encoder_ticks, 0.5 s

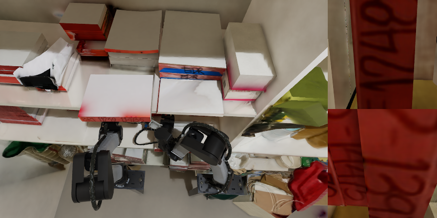R joints 60 116 35 69 65 -81, 319 23 106, 99 -9 -8, 9 1 100, 65. L joints 8 71 20 51 23 90, 369 218 225, 97 -25 0, -1 -1 -100, 33. Camera -96 39 887, 48 1 -87, 5 -100 1
2735,3367,2452,2830,2787,1131,65,2142,2853,2274,2625,2309,3067,33

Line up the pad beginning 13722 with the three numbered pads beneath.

2760,3358,2440,2853,2808,1117,66,2140,2850,2272,2657,2307,3067,0
